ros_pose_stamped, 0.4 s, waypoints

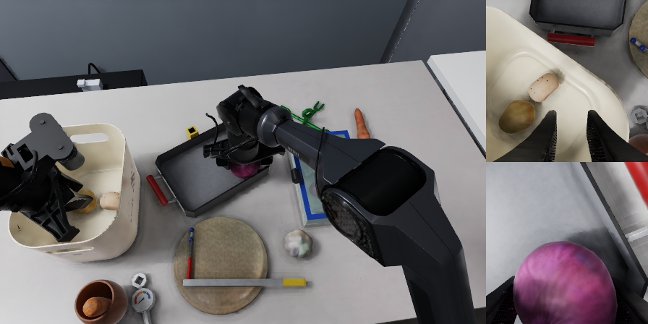R 432 -84 39, 17 -2 -99, -11 -99 0, 65. L 313 194 196, 32 -28 -91, -83 -55 -12, 22. Camera 60 -30 639, 53 -7 -85, -14 -99 0
right_pose: {position: {x: 0.4322, y: -0.0845, z: 0.0395}, orientation: {x: 0.995, y: -0.055, z: 0.085, w: 0.006}}
right_gripper: {position: 0.0649}
left_pose: {position: {x: 0.3135, y: 0.1937, z: 0.1958}, orientation: {x: 0.855, y: -0.472, z: 0.211, w: 0.047}}
left_gripper: {position: 0.0220}

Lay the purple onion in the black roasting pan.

right_pose: {position: {x: 0.4324, y: -0.0816, z: 0.0395}, orientation: {x: 0.995, y: -0.060, z: 0.084, w: 0.002}}
right_gripper: {position: 0.0799}
left_pose: {position: {x: 0.3387, y: 0.2205, z: 0.1670}, orientation: {x: 0.777, y: -0.616, z: 0.128, w: 0.018}}
left_gripper: {position: 0.0460}
